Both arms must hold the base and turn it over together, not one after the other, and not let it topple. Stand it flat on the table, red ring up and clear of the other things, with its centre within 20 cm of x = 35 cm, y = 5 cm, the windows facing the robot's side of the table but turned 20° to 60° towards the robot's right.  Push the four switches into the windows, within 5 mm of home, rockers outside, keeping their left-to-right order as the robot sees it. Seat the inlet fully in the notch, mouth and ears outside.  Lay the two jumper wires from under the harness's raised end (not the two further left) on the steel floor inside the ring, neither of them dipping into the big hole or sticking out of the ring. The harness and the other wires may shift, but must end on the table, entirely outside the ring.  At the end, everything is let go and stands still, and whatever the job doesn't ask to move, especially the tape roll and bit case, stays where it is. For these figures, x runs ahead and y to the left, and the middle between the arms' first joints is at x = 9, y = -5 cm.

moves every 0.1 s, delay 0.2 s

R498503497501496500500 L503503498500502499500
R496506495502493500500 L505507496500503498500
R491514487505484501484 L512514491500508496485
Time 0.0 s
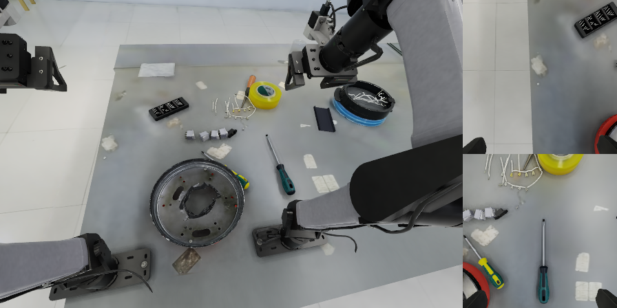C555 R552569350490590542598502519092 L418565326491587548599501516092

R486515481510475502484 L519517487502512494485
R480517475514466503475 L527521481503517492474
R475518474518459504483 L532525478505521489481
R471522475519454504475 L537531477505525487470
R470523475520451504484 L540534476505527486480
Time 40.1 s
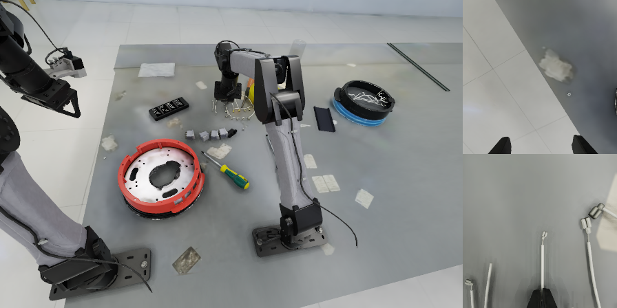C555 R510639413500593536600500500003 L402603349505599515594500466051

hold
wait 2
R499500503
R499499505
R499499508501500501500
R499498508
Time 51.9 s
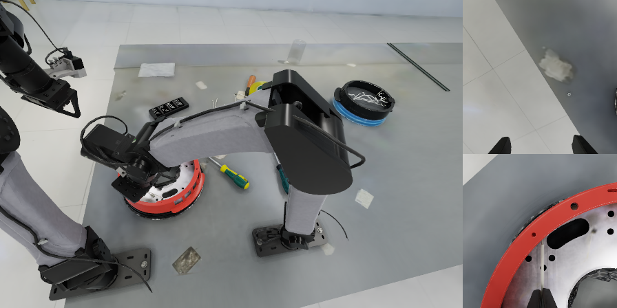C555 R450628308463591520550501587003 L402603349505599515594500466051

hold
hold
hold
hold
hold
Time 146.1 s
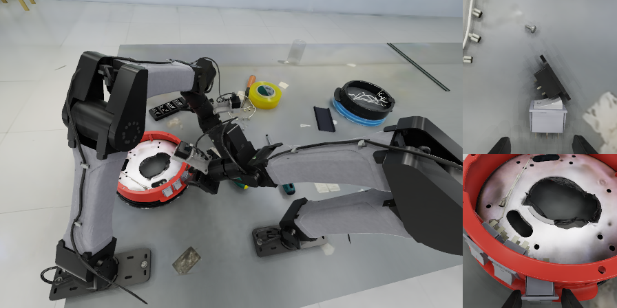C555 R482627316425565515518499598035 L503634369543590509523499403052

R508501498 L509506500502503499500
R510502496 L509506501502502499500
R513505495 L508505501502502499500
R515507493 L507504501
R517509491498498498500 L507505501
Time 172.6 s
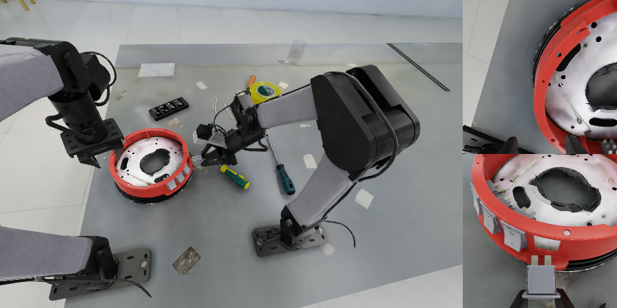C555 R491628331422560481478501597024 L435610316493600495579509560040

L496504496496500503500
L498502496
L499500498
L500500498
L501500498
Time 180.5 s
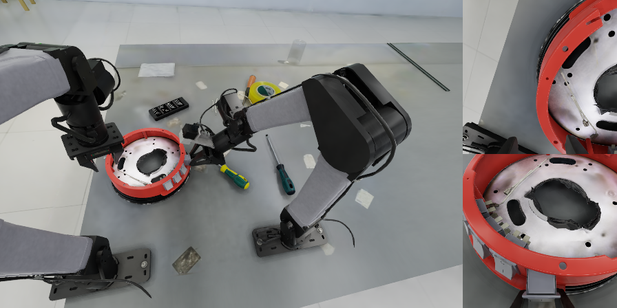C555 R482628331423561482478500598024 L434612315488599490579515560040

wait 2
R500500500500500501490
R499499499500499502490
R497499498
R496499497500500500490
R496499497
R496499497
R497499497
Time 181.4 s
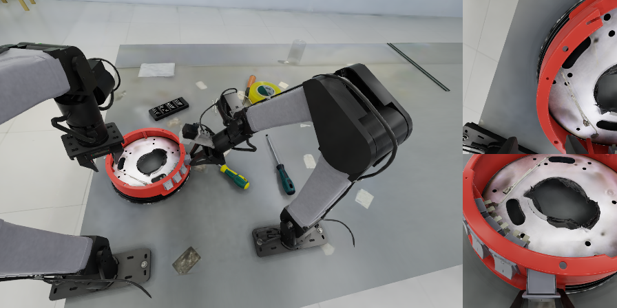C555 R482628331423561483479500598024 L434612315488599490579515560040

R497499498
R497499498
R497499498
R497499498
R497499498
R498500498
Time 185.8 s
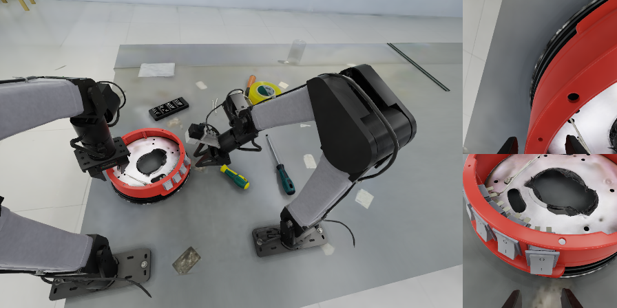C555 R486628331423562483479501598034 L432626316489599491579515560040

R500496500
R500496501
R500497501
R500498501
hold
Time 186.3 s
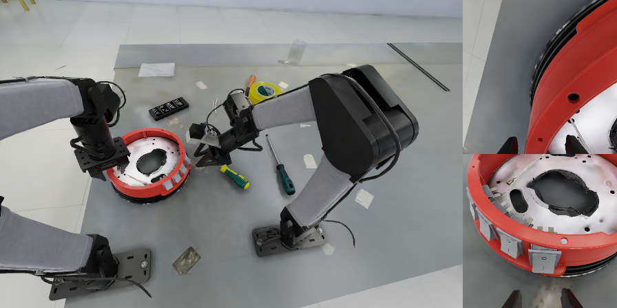C555 R487628331423561483478500598034 L432627316489599491579515560040

hold
R499499500500503499472 L500499499500500500467
R498499499500505498472 L500500499500500500467
R497499498500511496487 L500500499500500500476
R497503497499516494500 L501500501501500499488
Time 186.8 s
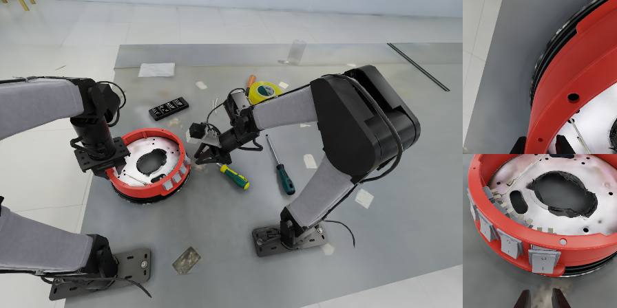C555 R487627331423561484479500598011 L432627316488599490579515560019

R496505500500516493500 L501500500501500499488
R497505506501515494500 L501500500501500499488
R498506510501512495500
R499507509502509496500
R499507508502506496500
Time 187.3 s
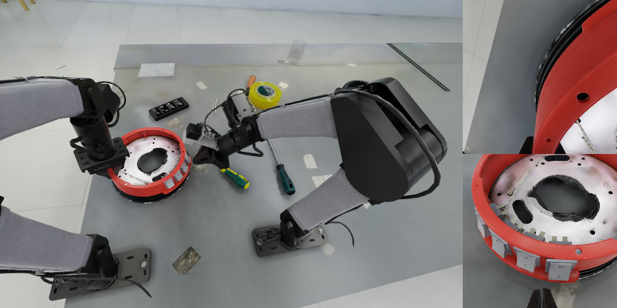C555 R486625328423563490489502599003 L432626316488599490579516559013

R500506507502505497500
R500505506503504497500
R499505506503504498500
R499505505503503498500
R500503504
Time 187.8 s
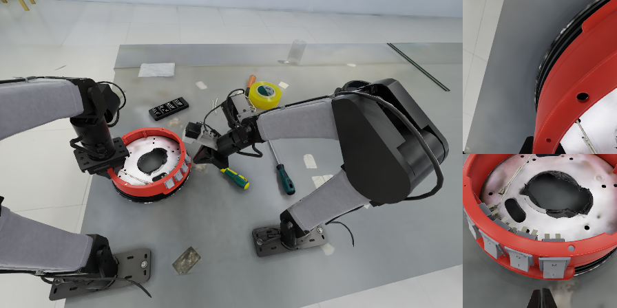C555 R486626329424565494495503600003 L432626316488599490579516559013

R500501503
hold
hold
hold
hold
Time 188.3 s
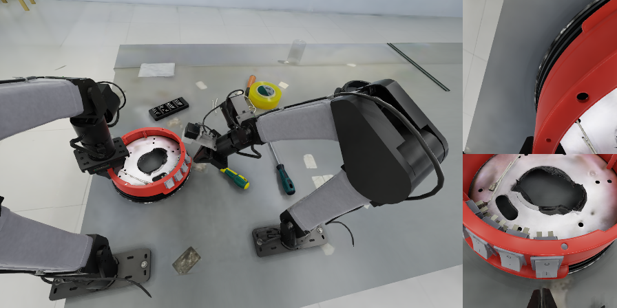C555 R486627330425566498497501600003 L432626316488599490579515559013

R498500501
R495500502
R493500503
R491500504
R491501505
R491501506
R491501507
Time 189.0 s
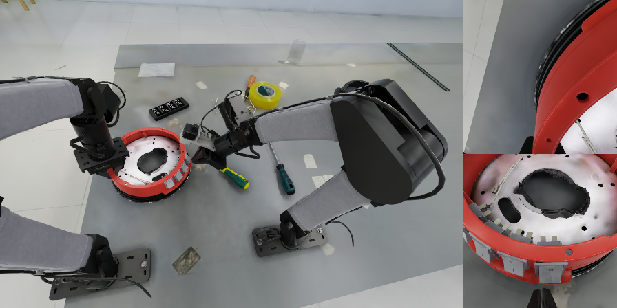C555 R485627330425566497496500600003 L432626316488599490579515559013

R491500507
R492500508
R494499508
R495499509
R495499508
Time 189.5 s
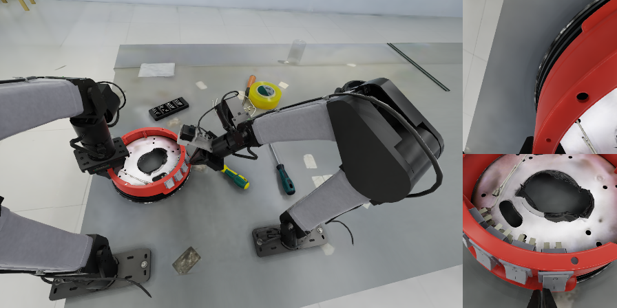C555 R483627329425566497496501600003 L432626316488599490579515559013

R495499508
R496499507
R498499504
R499499502
hold
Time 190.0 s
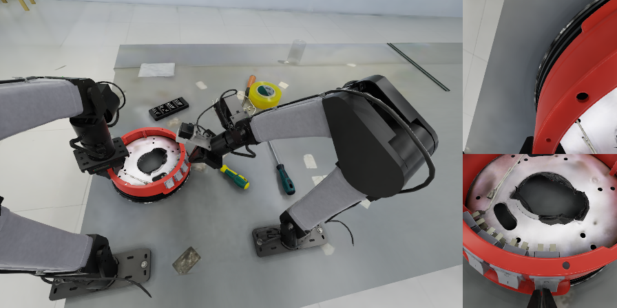C555 R482627331425566497497501600003 L432626315488599490579515559013

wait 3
R506499500
R511498501
R519490500
R525481497
R527475494493505497500
R526472490488511495500
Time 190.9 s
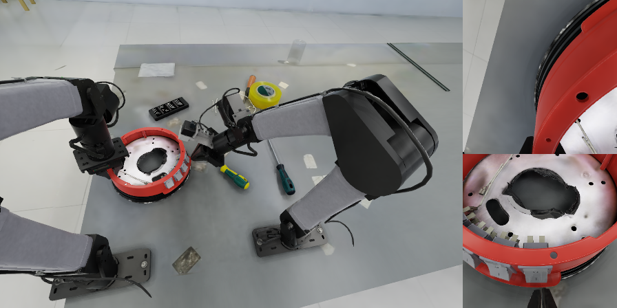C555 R484627333426567499499501600003 L432626315488599490579515559013

R527478487480520491500
R531485487473528487500 L502500500500501500490
R533491489470533483500 L504500499500502500490
R534492492469536482500 L505499499500503500490
R532497500471539482500 L505499498500504500490
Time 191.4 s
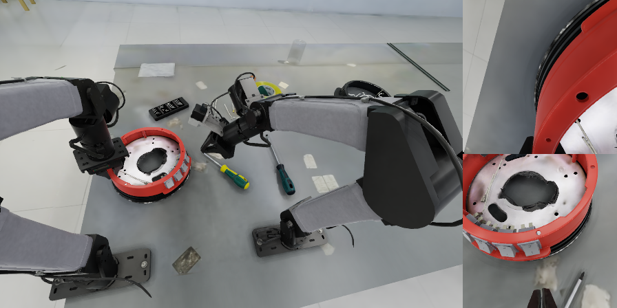C555 R492617334431572504519514597003 L432626315488599490579515559013

R531501509474542482500 L506499498500505500490
R528506517477544482500 L507499497500506500490
R526511523478545481500 L508499497500506500490
R526514525479546481529 L508499497500507500490
R525513527480547481529 L509499498500507500490
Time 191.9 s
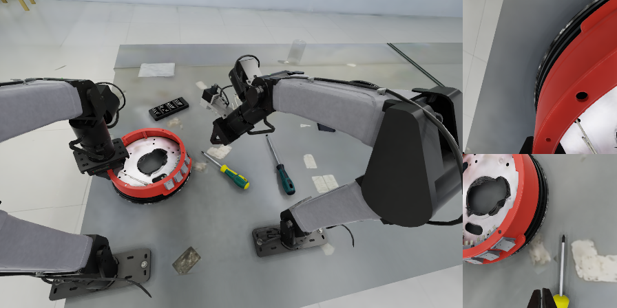C555 R498613339445583509559531575003 L432626315488599491580515559013

R526511527481547481516 L509499498499507500490
R526511526482547481500 L509499498499507500490
R528511524481546481500 L509499497499507500490
R529511522481546480500 L509499496499507500490
R530511521481546480500 L509499496499507500490
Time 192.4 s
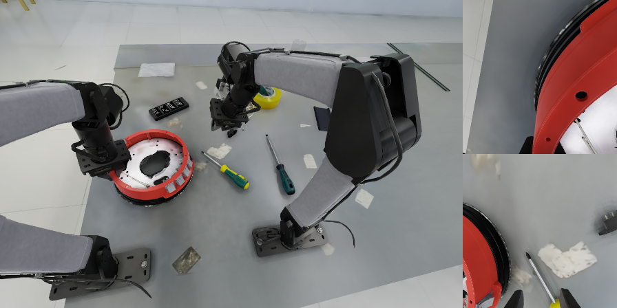C555 R502615355469594514594528521032 L433626314487599492582515555013

R531511519480546479500 L509498496499507500490
R532519511482546478500 L508498496499507500490
R532526505485546477500 L508498496499507500490
R531531495487540478500 L508498496499506500490
R529529493490536479500 L507498496499506500490
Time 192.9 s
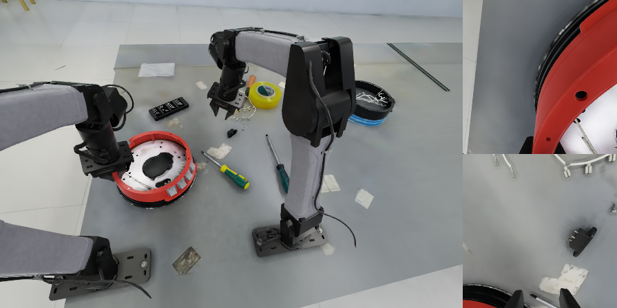C555 R505619371490599509593512466032 L435626314487599493585515551013

R526521492493527482500 L506498496499505500490
R523514492494521484500 L505498497498504500490
R519507490495513488500 L505498497498504500490
R517504488495507490500 L505498497498503500490
R517503485494503491500 L505498497498503499490
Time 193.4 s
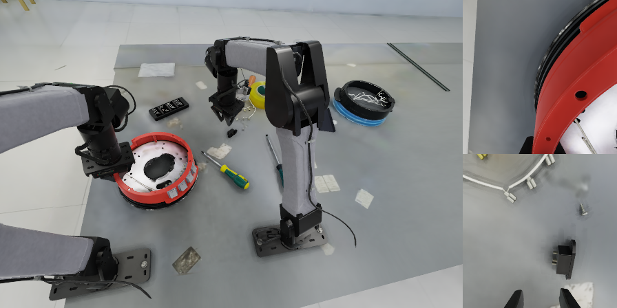C555 R509628374506600503574497433032 L436626313487599494586515549013

R516503485494501491500 L504498497498503499490
R516503485493501491500 L503498497
R516503485493500492500 L503498497
R513503486494500493500 L502498497
R510503489495500495500 L501498497
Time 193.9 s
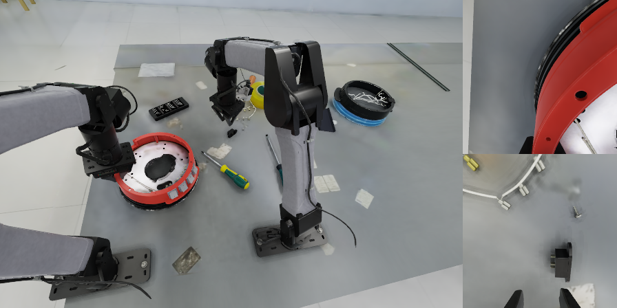C555 R510628374508600503571496430032 L436626313486599494587515547013

R507502492496500496500 L501498498
R504503494497500498500 L501498498
R502502496 L501498498
L501498498
L500498498
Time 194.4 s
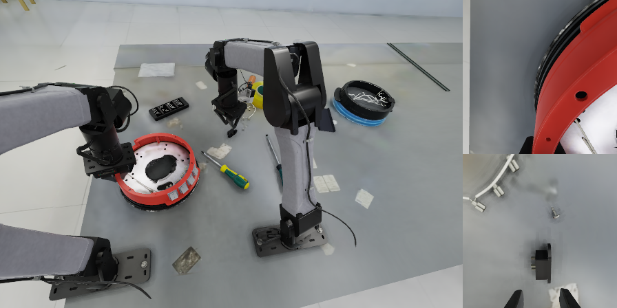C555 R513629371514599497571488430032 L437626313487599494588515546013

L500499499
hold
hold
L500499502
L500499503
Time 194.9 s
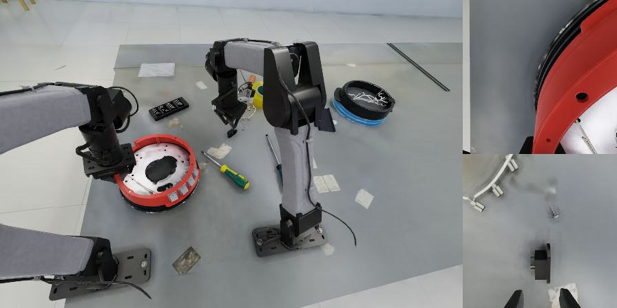C555 R513629371514599497571488430032 L437626312487599492588515545013

L499499503
L499500504
L500500504
L500500504
L500500504
L499500504
L499500503
R501503501 L500501503
R502506501 L500501502
R502510501 L500502502
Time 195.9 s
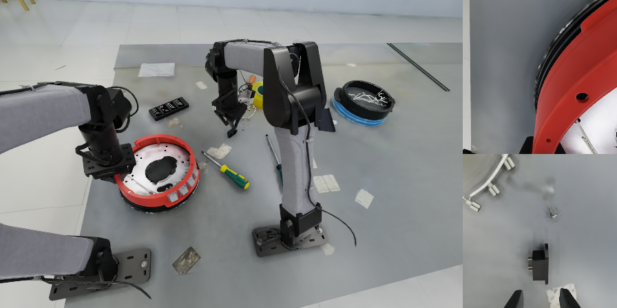C555 R513629370515599496571487430032 L437626312487599491588515545013

R500510504 L500502502
R499509506503499502500 L500503501
R499508507503499502500 L500502502502500501530
R499508507503499502500 L500502502502500501530
R500508507503499502500 L499502501502500501524
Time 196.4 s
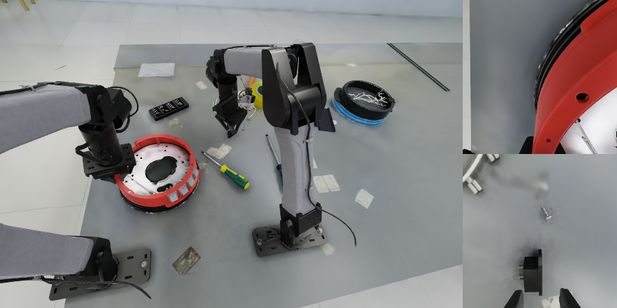C555 R514633368516599495571485431032 L437626312487599491588515545016

R500508506 L499502501
R500507506 L499502501
R499504507 L499502501
R499501507 L499502500
R499500507 L498502498
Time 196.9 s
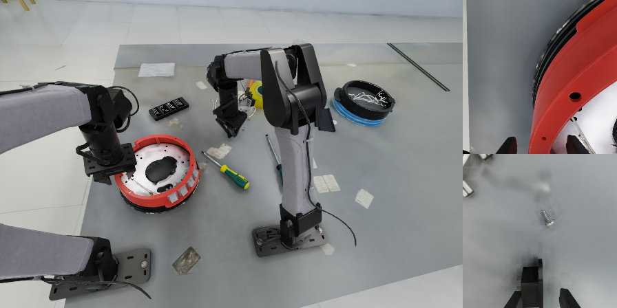C555 R515637368515599495570486430032 L438626312488599492588514545042

R500500506 L498502497
R500500505 L498501498
R500500505
R499500504
R499500503
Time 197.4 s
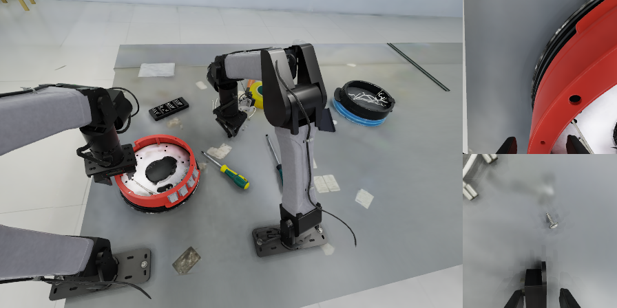C555 R514637369515599496570487430032 L438627312488599493588514545042

hold
hold
hold
hold
R500500500500500500476 L499492499
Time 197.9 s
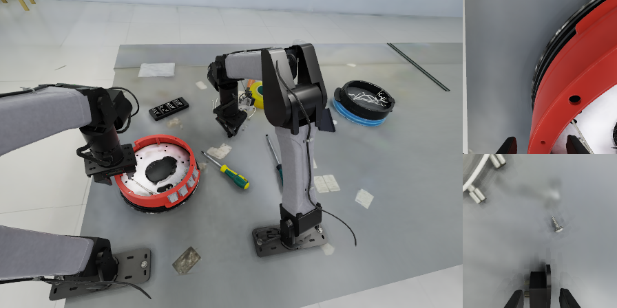C555 R514637370514599498571488431032 L438627312488599493588514545042

R500500500500500500476 L500485499
R500500500500500500488 L499473499
R500499500500501500494 L498463499
R500500500500501500494 L487458496502504499500
R500500500500500500494 L476457490503509499500
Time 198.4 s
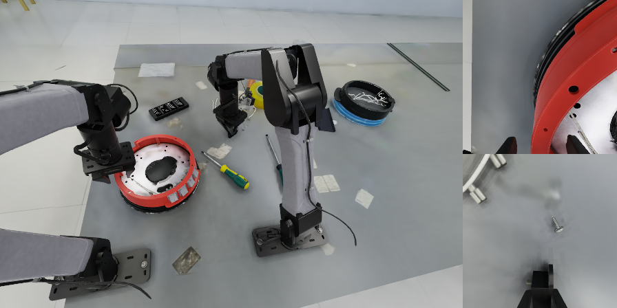C555 R514637370514599498571488431015 L437623313487599495588514545042

R500491500 L457454483506518498508
R500483500 L446450482509526497508
R494473500499493500490 L442447483511532496507
R489463499499485501490 L447447486511537495500
R478454497498469502490 L460454492510538494500
